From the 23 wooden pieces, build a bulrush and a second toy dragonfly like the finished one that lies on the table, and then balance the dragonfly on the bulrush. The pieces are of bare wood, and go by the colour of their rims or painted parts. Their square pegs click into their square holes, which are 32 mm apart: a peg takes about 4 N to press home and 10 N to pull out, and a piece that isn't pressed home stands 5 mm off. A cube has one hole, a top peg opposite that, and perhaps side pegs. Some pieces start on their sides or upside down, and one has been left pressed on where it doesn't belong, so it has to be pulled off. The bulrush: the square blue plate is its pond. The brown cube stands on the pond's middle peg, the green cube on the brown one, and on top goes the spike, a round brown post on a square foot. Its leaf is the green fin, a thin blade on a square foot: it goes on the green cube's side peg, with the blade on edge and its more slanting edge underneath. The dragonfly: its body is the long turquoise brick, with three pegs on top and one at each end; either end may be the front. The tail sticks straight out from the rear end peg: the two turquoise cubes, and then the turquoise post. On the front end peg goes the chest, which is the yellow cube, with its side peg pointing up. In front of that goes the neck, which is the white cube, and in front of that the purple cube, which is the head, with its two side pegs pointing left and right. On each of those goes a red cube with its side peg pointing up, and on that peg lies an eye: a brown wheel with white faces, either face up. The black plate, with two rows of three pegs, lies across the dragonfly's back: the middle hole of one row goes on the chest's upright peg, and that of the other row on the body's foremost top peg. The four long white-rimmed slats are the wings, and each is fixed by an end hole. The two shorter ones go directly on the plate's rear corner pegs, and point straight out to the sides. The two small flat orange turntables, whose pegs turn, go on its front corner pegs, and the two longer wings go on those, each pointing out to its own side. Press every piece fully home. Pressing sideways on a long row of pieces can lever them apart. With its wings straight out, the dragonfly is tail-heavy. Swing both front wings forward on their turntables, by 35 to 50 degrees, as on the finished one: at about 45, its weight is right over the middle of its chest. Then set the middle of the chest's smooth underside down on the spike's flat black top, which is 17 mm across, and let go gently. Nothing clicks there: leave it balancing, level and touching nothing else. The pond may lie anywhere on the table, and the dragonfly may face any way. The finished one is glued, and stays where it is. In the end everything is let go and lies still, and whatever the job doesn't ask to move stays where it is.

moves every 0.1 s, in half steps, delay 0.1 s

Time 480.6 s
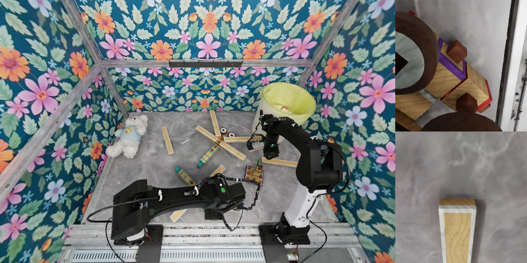C552 R598680351523597496514501599057 L516681282501600500500500400051

R514508491499504496500 L498512501
R511502494 L500504500
R506500498
hold
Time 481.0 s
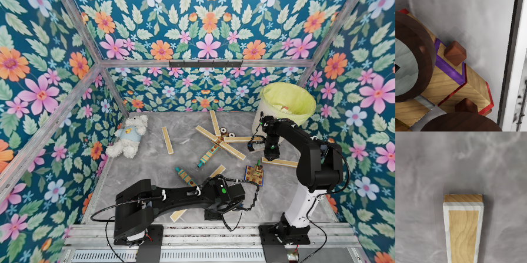C552 R600682349525597494515502599057 L516683282499600499500499400051

R498496501
R498496501
R498496501
R498496501
R498496501
R498496501
R498496501
R498496501
R508510510504500499488 L506506500502500495490
R519526517507500495488 L513514500505498490490
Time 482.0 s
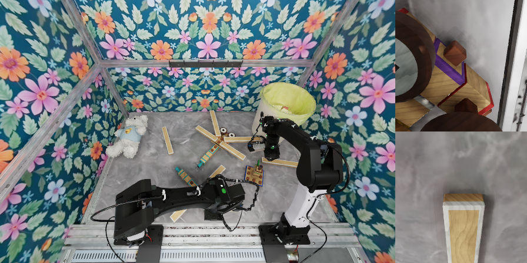C552 R600682350525597495516501599055 L516683282499600499500499400051

R526546514505500496493 L509516497505498490490
R532562506 L509512495505498490490
R527562503499500496500 L510500499503498490490
R520560502 L511490502503496490490
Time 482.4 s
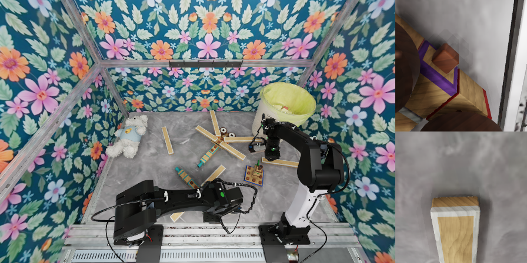C552 R603687350526596497518499598047 L515687280499600500499500400051

R514550504 L511490502501496491490
R513544500496496499500 L510490503502496493490
R513534500496496499500 L510490503502498493490
R510530499494496500500 L510490503502498493490
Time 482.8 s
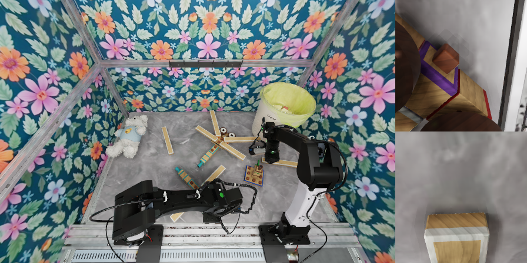C552 R605692350527596497518498598047 L515687281500600500499500400051

R507526495493496498500 L507490502502498493490
R505522496493498498500 L505494502
R505520496493498498500
R504520494494498500500
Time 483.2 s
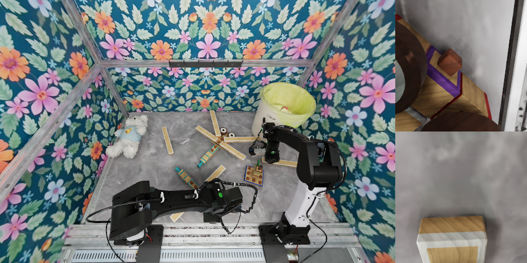C552 R605693350527596497518498598047 L516686281503600501500501400051

R502518495494498500500
R503516497
R503510497
R502504499
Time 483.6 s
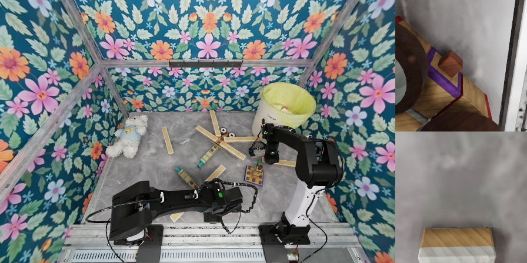C552 R606695349527596495517501599047 L516686281504600501500501400051

hold
hold
hold
R500498500500500500460 L500502500499500503490
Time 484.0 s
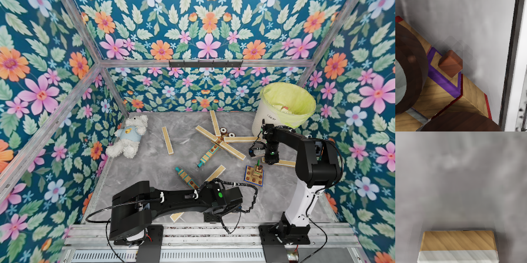C552 R606696349527596495517501599047 L516686281504600501500501400051

R500498500500500500460
R500498500500500500471
R500498500500500500471
R500500500500500500471
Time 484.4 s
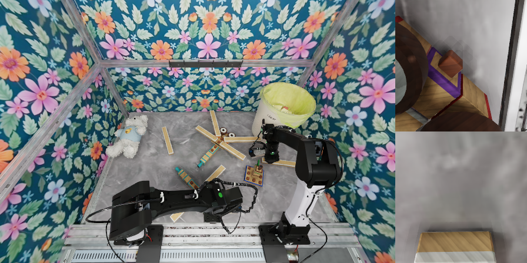C552 R606696349527596495517501599031 L516686281504600501500501400051

L504502501
hold
L504498501
hold
hold
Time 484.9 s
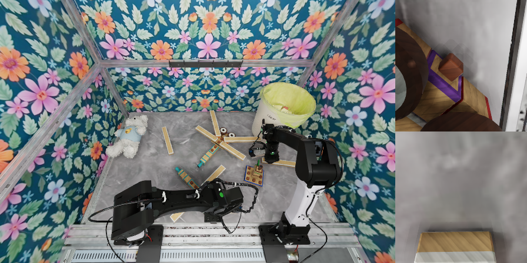C552 R606696349527596495517501599031 L517686281503600501500501400051

hold
hold
hold
hold
L497500499
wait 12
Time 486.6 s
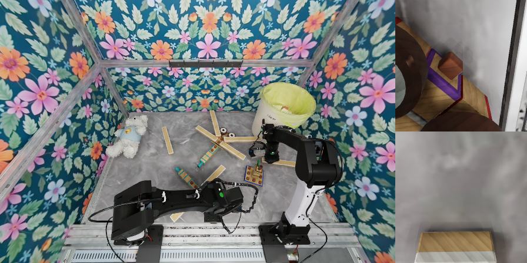C552 R606696349527596495517501599031 L516686281503600501500501400051

L497508499501500502490
L496516499499500504490
L496518499498500507490
L498520501498500507490
L498518501500500506490
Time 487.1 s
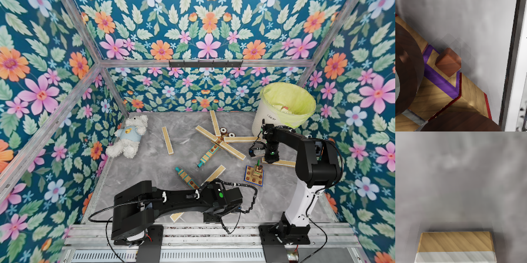C552 R606696349527596495517501599031 L516687281501600501500501400051

L500516500
L500516500
L501516502
L501516502
L500516500
L498516501
L498516501
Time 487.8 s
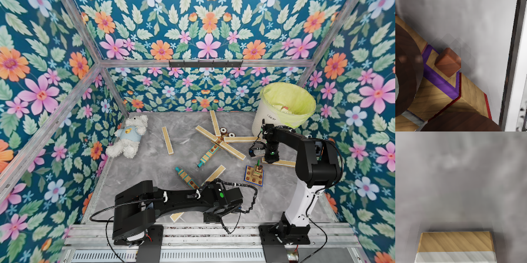C552 R606696349527596495517501599031 L516687281501600501500501400051

L498516501
L498516501
L498516501
L498516501
L497516499
L501496502500500500490
L505474502501500496490
L507476502
L510478503502500493490
L508486504502500495490
L505492502
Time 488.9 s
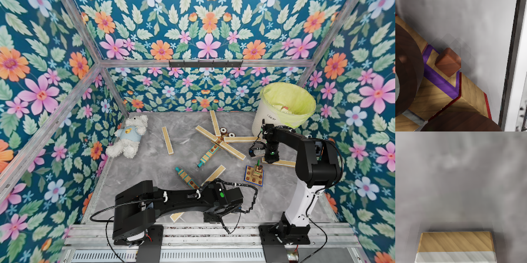C552 R606696349527596495517501599031 L516687281501600500500500400051

L505492502
L505492502
L503490503
L503492501
L501492502
L501492502
L501492502
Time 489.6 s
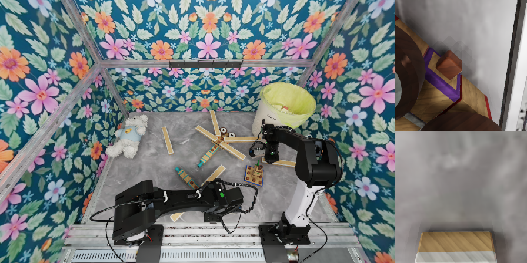C552 R606696349527596495517501599031 L516687281501600501500501400051

L503492501
L502496499
hold
hold
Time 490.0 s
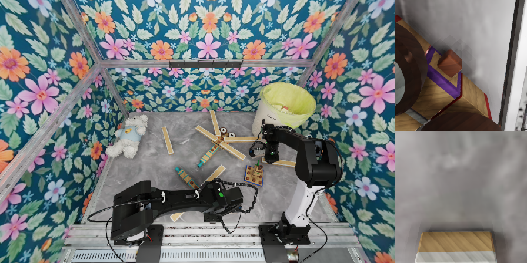C552 R606696349527596495517501599031 L516686281503600501500501400051

hold
L500500500501498497490
L501502502
hold
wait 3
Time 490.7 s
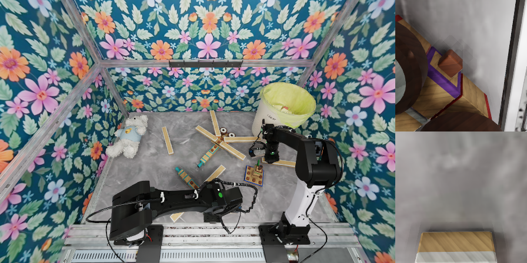C552 R606696349527596495517501599031 L516686281503600501501501400051

hold
hold
hold
L500502500
L503502501
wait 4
L500510500499500503490
L497518499499500504490
L496520499498500507490
L493524498499500509490
